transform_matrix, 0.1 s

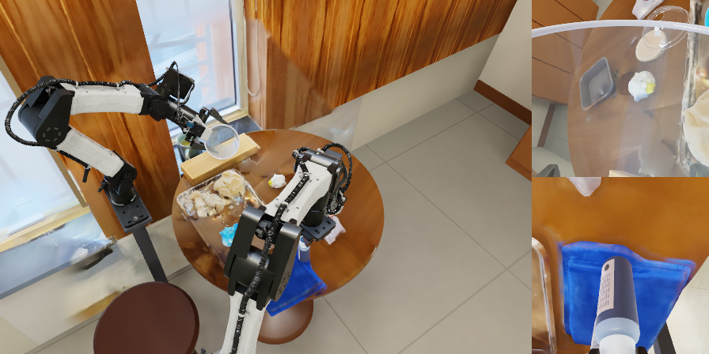R 314 -129 120, -8 -1 -100, 17 -99 0, 21. L 296 241 161, 59 -64 -50, -74 -19 -64, 76. Camera -37 -503 944, 35 54 -76, 84 -54 0
right matrix: 0.983 0.167 -0.078 0.314 0.167 -0.986 -0.011 -0.129 -0.079 -0.002 -0.997 0.120; gripper: 0.021
left matrix: -0.316 -0.745 0.588 0.296 -0.745 -0.189 -0.639 0.241 0.587 -0.640 -0.495 0.161; gripper: 0.076

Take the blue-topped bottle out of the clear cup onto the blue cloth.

right matrix: 0.967 0.175 -0.186 0.294 0.170 -0.984 -0.044 -0.141 -0.191 0.011 -0.981 0.116; gripper: 0.016
left matrix: -0.329 -0.779 0.534 0.285 -0.702 -0.177 -0.690 0.232 0.632 -0.602 -0.488 0.165; gripper: 0.066
